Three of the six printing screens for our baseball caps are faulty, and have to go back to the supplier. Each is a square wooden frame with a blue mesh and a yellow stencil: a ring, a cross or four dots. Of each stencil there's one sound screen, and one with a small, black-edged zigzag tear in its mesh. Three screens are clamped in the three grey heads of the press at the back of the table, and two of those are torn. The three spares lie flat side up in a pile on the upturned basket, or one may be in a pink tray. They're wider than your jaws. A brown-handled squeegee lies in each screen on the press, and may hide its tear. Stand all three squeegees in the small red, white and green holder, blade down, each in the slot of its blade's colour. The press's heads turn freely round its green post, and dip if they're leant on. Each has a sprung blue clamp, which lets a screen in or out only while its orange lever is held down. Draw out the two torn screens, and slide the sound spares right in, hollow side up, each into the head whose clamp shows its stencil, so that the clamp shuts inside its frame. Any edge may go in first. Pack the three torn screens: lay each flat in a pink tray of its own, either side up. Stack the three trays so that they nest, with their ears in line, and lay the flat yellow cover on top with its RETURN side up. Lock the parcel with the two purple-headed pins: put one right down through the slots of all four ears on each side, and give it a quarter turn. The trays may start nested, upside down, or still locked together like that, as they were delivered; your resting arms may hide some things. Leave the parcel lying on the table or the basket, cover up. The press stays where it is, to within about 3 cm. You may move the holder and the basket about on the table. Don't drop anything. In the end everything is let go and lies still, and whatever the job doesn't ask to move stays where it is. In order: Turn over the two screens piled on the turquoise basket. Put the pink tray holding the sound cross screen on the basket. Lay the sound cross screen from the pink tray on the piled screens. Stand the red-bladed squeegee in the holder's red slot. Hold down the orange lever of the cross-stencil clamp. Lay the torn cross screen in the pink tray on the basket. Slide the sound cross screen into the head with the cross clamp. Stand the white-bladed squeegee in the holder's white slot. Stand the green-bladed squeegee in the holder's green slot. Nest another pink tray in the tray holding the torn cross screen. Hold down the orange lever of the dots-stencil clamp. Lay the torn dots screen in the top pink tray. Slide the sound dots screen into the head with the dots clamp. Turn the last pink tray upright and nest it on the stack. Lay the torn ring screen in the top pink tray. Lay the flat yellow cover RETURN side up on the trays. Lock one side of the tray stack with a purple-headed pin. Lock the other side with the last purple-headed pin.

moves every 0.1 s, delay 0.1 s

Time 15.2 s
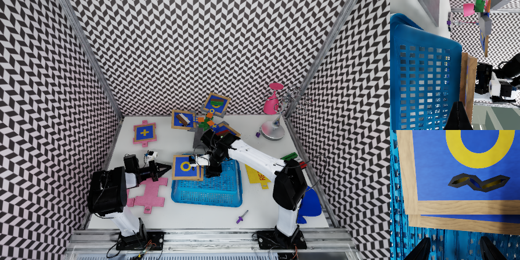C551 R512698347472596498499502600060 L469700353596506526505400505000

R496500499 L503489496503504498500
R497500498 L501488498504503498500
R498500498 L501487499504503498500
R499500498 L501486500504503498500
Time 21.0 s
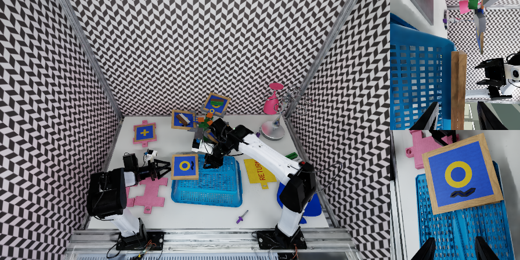C551 R510681348447584495522520595036 L468697353597504525503400502050

R510474478481517518500 L517501497
R510475478481516518500 L516499501501502500500
R509476479481516518500 L516497501502502501500
R509476481481516518500 L511495503
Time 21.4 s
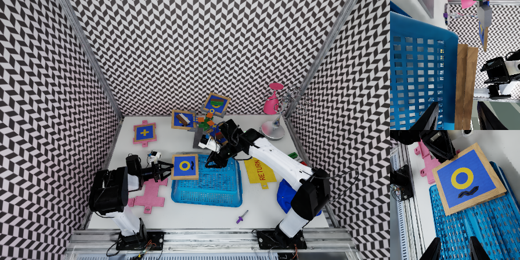C551 R512676345432573494533537587036 L473698351598504521503400504050

R509477481481517518500 L507495503
R508477482482517518500 L503498503
R508477483482517519500 L503499502
R507477485483516519500 L503499501
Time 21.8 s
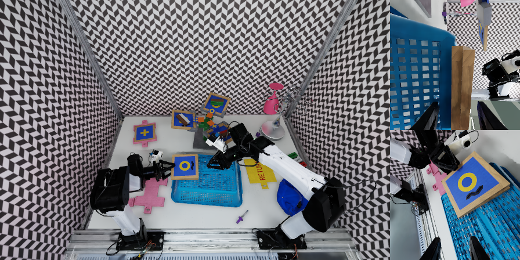C551 R513673342420560497539555574036 L474697351598504521503400502050

R508478486483516519500 L503499501
R508479487483516519500 L502500500500500500460
R508479487483517519500 L501500500500499500460
R507479488483517519500 L501500500500499500469
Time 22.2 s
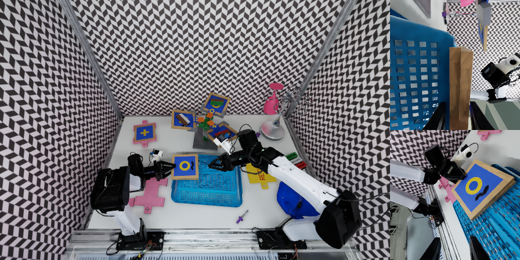C551 R515669340411546504539572558036 L475697352598504521503400501018

R506479489484516519500 L501502499499500500483
R506480490484516519500 L500502500499500500483
R507482491484516519500 L500502500499500500483
R508483492484517518500
